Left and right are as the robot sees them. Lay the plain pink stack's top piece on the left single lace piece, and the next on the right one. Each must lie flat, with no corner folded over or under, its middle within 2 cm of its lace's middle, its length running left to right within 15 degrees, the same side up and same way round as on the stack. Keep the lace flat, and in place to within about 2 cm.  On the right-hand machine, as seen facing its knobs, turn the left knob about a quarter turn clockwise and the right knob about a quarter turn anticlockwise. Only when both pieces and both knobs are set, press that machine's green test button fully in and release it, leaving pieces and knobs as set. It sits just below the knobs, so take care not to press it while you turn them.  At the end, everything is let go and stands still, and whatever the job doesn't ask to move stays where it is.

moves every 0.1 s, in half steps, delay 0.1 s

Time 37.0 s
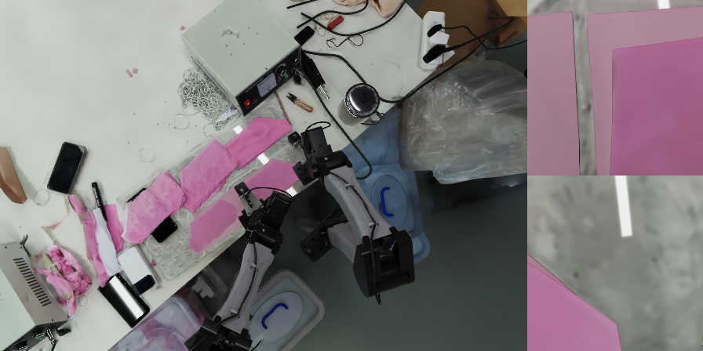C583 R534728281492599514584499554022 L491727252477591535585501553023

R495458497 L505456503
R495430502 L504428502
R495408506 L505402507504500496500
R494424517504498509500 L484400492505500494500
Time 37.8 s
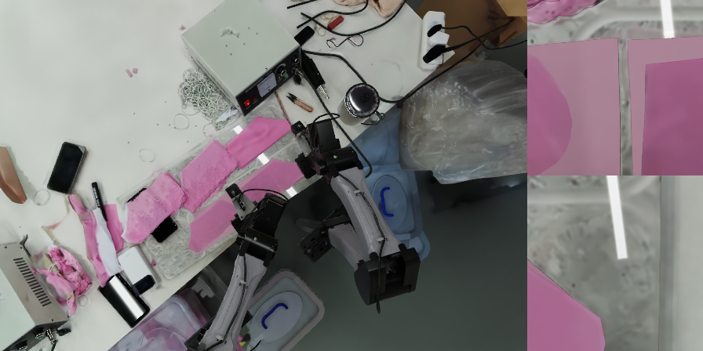C583 R534715287488597522585498553022 L486713249476590536584501555023

R484484559526490524500 L438468451497506496500
R479484568529490526505 L437458452500508496500
R477486571533488528505 L439454456503508495500
R478486570532488525500 L446460460503508495500
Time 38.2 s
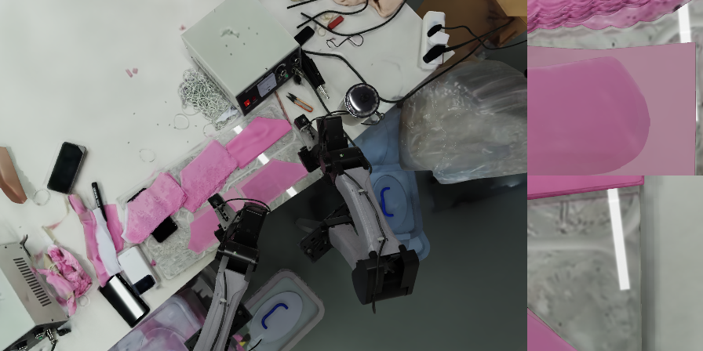C583 R534713294479592532585501553025 L475710242474591534583503556023

R478486574534488526500 L444462456503510495500
R476484580536488527500 L442464455501510494500
R477486576532488525500 L447466458501510494500
R476488578534488526500 L447462458503510495500
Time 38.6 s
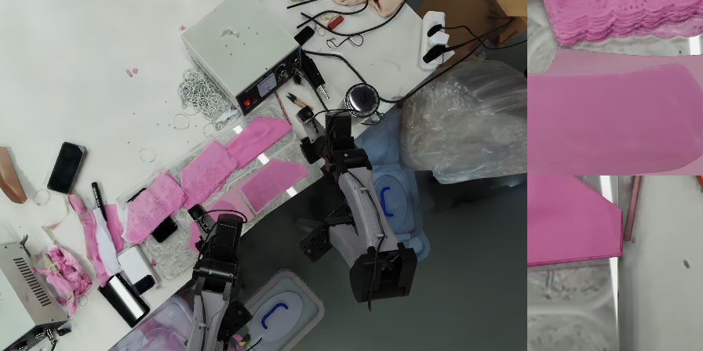C583 R533712303470584545584501554026 L464706236474591534582503557023

R477484580536488527500 L447464453503512495500
R480484575534488526500 L451468455503512495500
R480480580537488525505 L449468454503512495500
R478478583540488527505 L450468457503514495500
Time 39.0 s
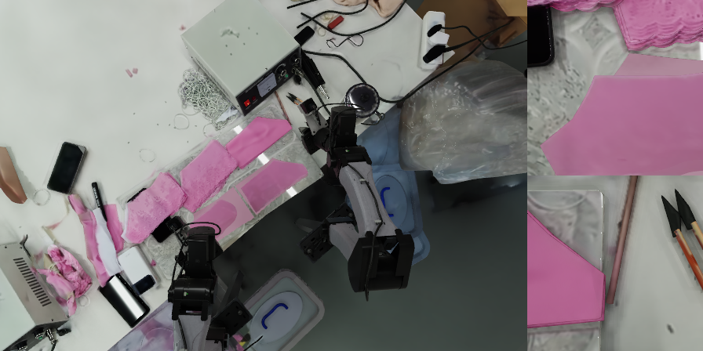C583 R531712312461574555583503556027 L453702229474591533582503557023

R481478578538488526500 L455470460503514495500
R483476579538488526500 L454468459503514495500
R481470582542490528500 L452468458503516495500
R482470576538490526500 L457468460504514496500
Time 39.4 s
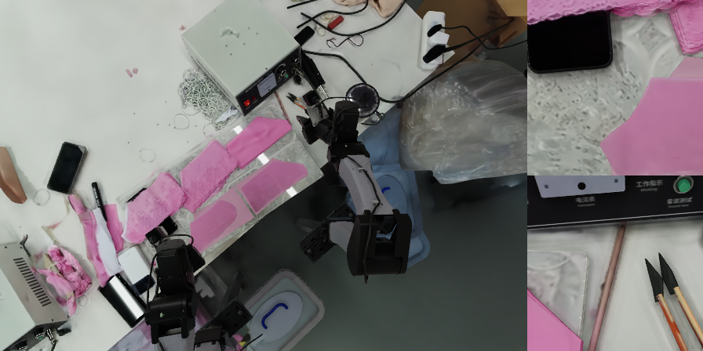C583 R530711322452561563581503558030 L442699222474591532581503558023

R483472574540490527500 L456464462506516496500
R485468578542490528500 L455458464509518496500
R486468571538490526500 L457458469509518496500
R484472563533492523500 L460452477512518499500
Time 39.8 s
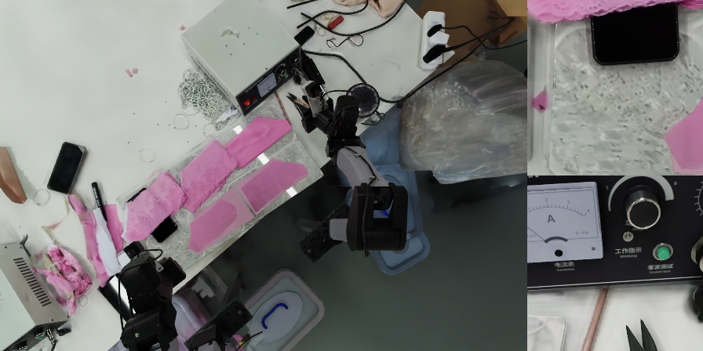C583 R528711332446546570580503560030 L431697213475593528580504560023

R480466557531492518500 L468448488515520501500
R480466553529492514500 L471448492515518501500
R480466548525492513500 L476450495515518501500
R485466544522494509500 L486454502515518501500
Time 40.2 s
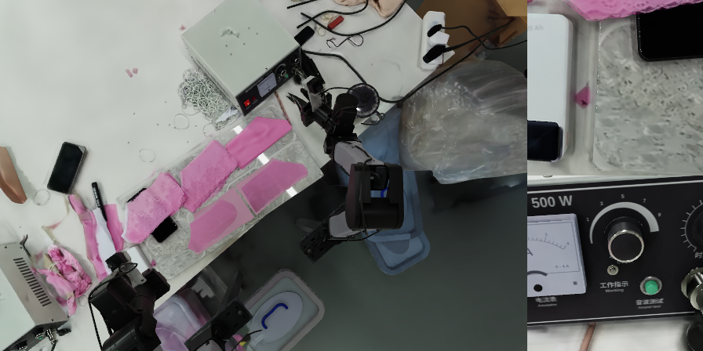C583 R527711338443536574580504560030 L424695207476593527581503559023

R480472539519494507500 L488460505515516501500
R475478537515492505500 L492464507513514500500
R474484534512492504500 L489466508513512500500
R475488532510494503500 L489466508514512503500
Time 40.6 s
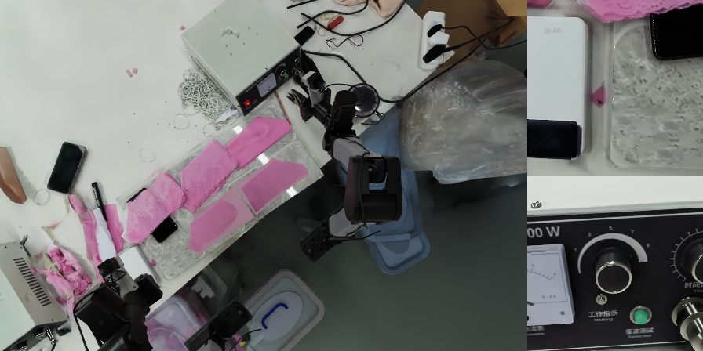C583 R526710342442531575580503560030 L421693205477593528582503557023

R478490531510494503500 L489466508514510503500
R478492531510496503500 L490466511514510503500
R482494531508496502500 L492466512514510503500
R485492526508498502500 L495468515514510503500
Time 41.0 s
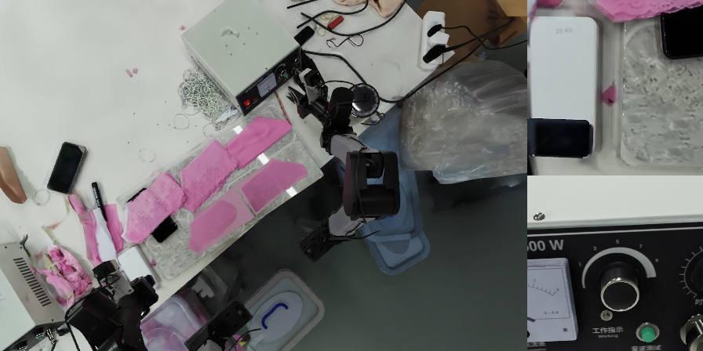C583 R524710344440530574578503562030 L419692203477593529583503556023

R490490524508498502500 L498470517513510502500
R491490522508498502500 L500470518514510503500
R491492522508498502500 L500468518514508503500
R492492521508498502500 L500470518515508501500
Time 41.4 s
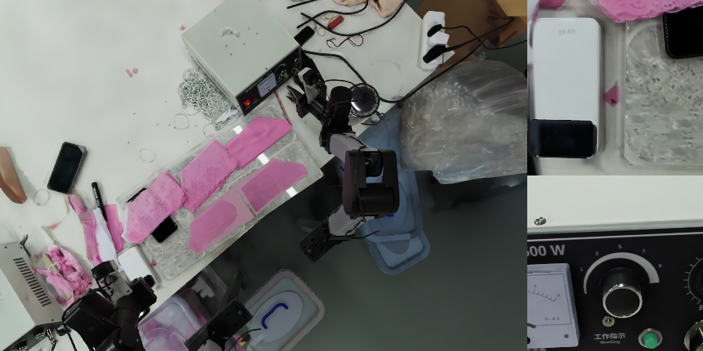C583 R523710344440530574578503562030 L418692203478593528583503555023

R492492521508498502500 L500470518515506501500
R492492516506498501500 L502474514513506502500
R495492511 L504482511508504502500
R497494505 L502488505505504503500
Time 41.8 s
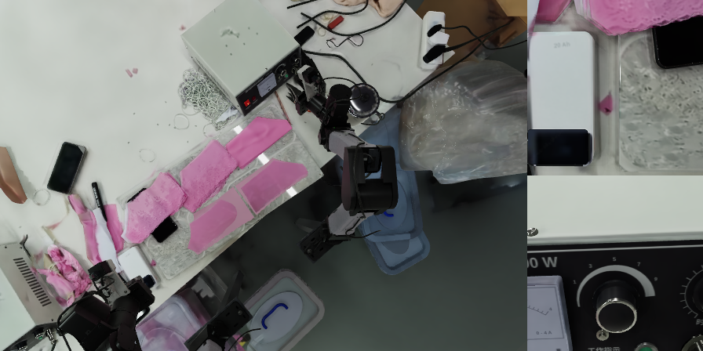C583 R523709347440528575578502562030 L418689205479592533584500554023

L501490503
L500492500
L498494499
hold
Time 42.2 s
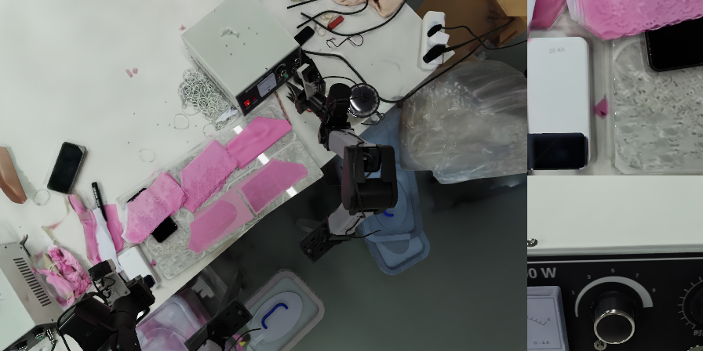C583 R522709347439527575578501563030 L419688205479591535585500552023

hold
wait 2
R491504509500500500505
R484508519500498500505
R478512525
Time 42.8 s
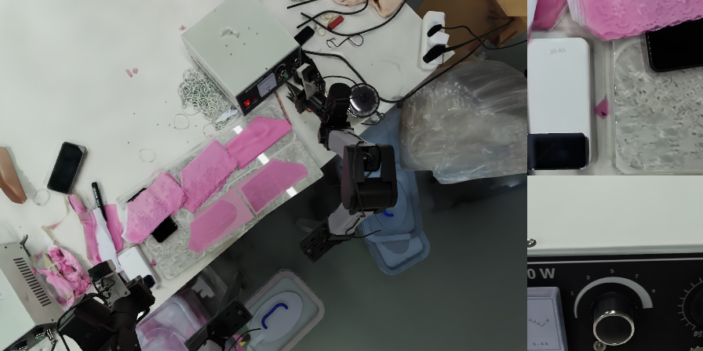C583 R522709348439527575578501563034 L418688205479591535585500552023

R478510525
R485506521
R490502520
R493502519
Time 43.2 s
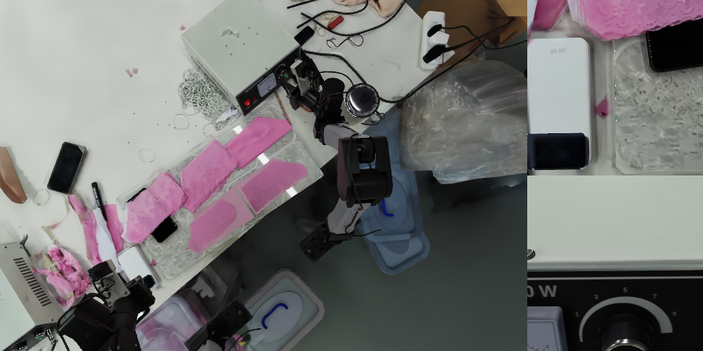C583 R518711351437527573576502565035 L418688205479591535585500552023

R496504516
R496504516
R495504518
R495502518
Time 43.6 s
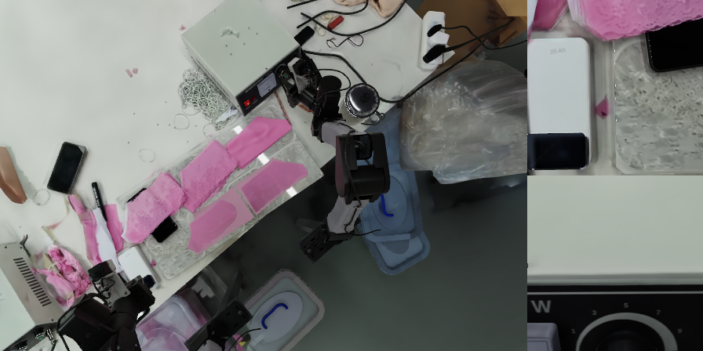C583 R516712353437527573576502565035 L418688205479591535585500552023

R498502513
R502504505
R504502504499504497478
R504502504501504498478
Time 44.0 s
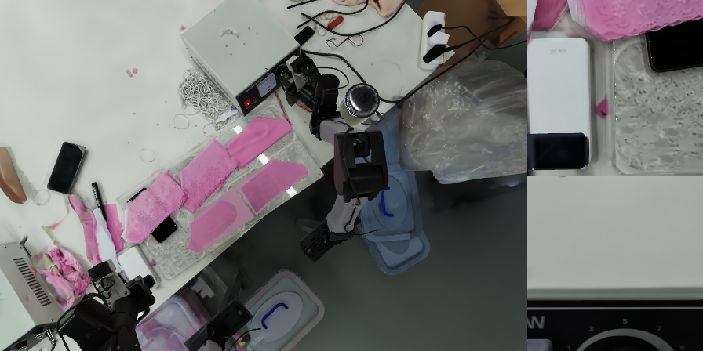C583 R516712355438527573576502564030 L418688205479591535585500552023

R500502500500502500488
R500502500500500500489
R500502500500500500489
R500502500500500500489
R500502500480508521490
R500502500462516544490
R500502500438526574490
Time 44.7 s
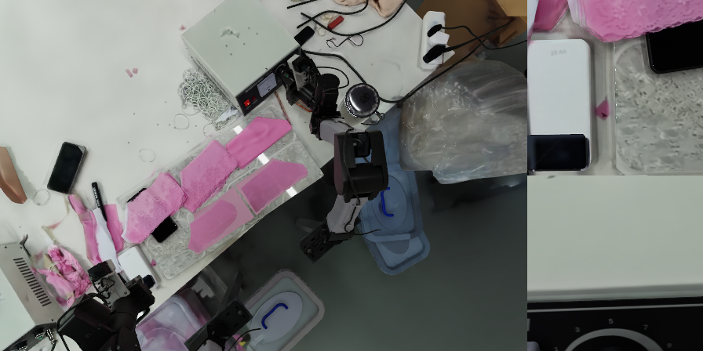C583 R516712355439527574578511561025 L418688205478591535585500552023

R500502500420534596490
R500502500407538612490
R500502500402540619490
R498502499401542620490
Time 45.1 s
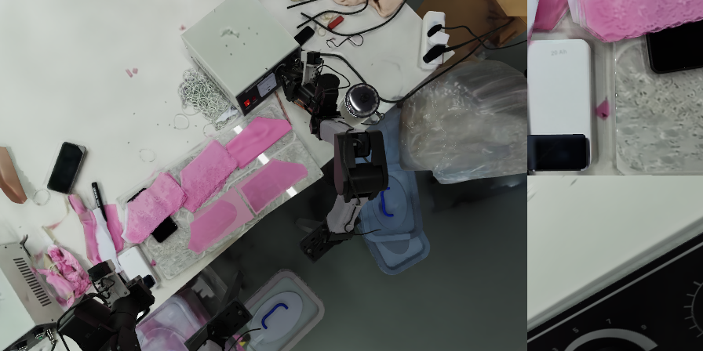C583 R516712355439527574571560537025 L418688205478591535585500552023

R498502499402540619490
R498502499416534599490
R498502499432528582490
R498502499455518553490
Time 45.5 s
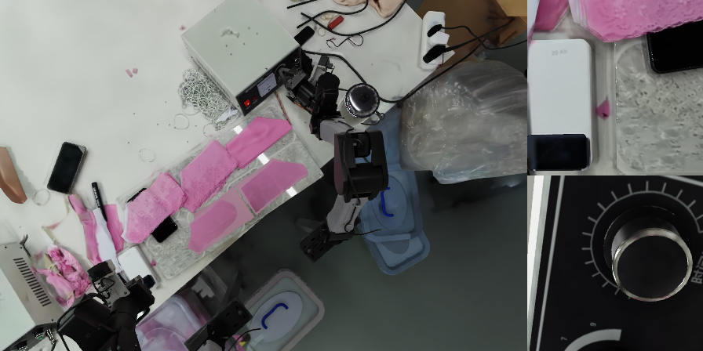C583 R516712355439527574531595491025 L418688205478591535585500552023

R498502499473510531490
R498500499487504516490
R498500499494502508490
hold
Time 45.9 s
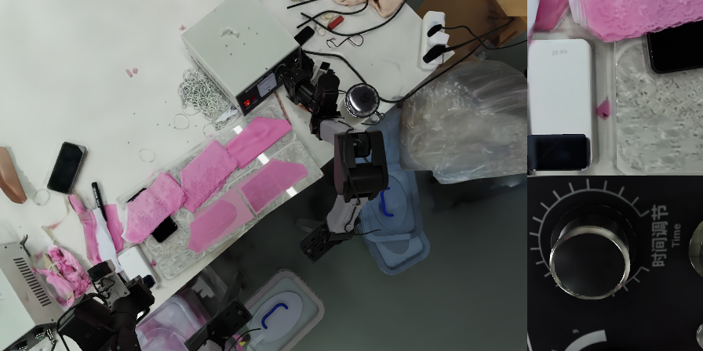C583 R516712355439527574513596476025 L418688205478591535585500552023

hold
hold
hold
R498500499501500498514
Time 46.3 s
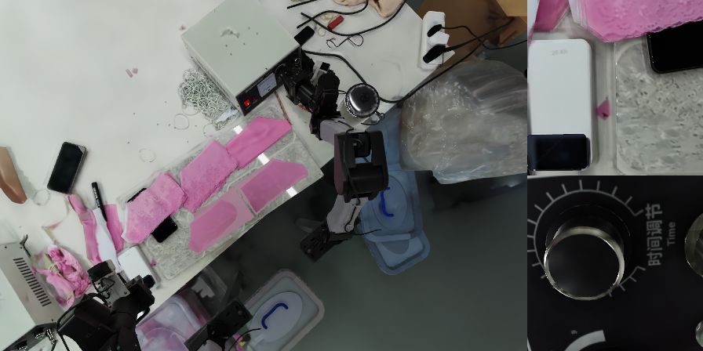C583 R516712355439527574512596474025 L418688205478591535585500552023

R498500499501500498511
R498502499501498498508
hold
hold
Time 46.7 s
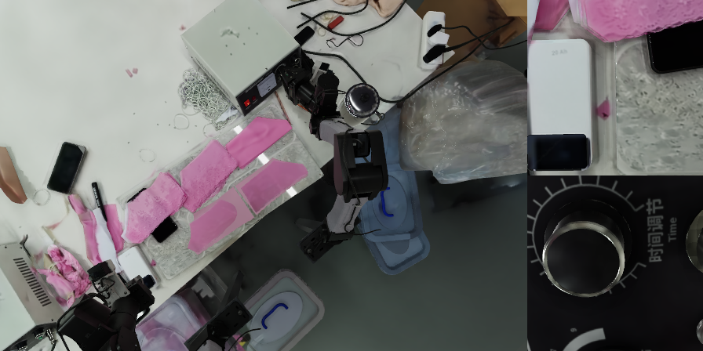C583 R516712355439527574512596474035 L418688205478591535585500552023

hold
R513496488
R521490477
R538486470
R551480461
R566472484
R566472502
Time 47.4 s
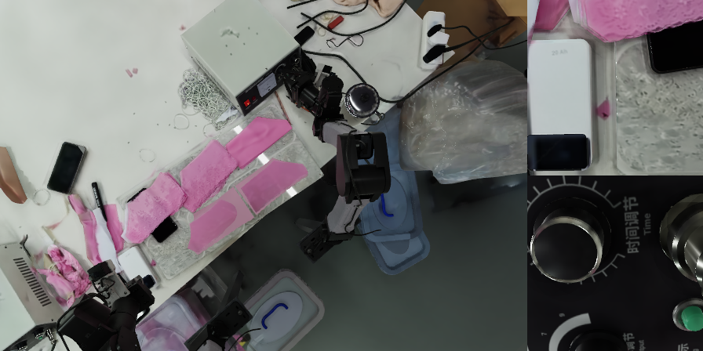C583 R520712353438528573512596474035 L418688205478591535585500552023

R551478510
R538478517
R531484518
R529496514
